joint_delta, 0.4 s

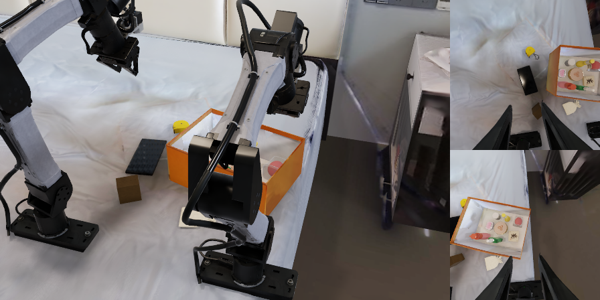R joints -3 56 75 -73 1 0, 226 -245 283, 58 -5 -81, -7 -100 1, 37. L joints -15 82 95 -77 -3 -7, 306 160 285, 45 -5 -89, -12 -99 -1, 41. Camera -589 -366 787, 77 24 -60, 29 -96 -1

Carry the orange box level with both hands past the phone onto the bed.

R602395366562602623499 L399567495554464417499
